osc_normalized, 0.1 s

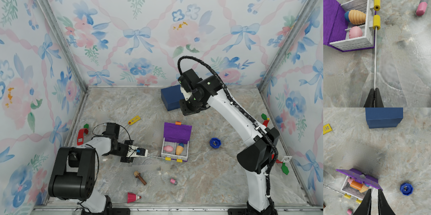R 385 -43 217, 32 13 -94, 29 -96 -3, 10. L 258 170 40, 11 -73 -68, -94 15 -31, 3. Camera -119 70 881, 62 0 -78, 0 -100 0

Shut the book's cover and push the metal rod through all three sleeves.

[0.034, -0.013, -0.065, 0.006, 0.013, -0.089, 1.00, 0.000, 0.000, 0.000, 0.000, 0.000, 0.000, 1.00]
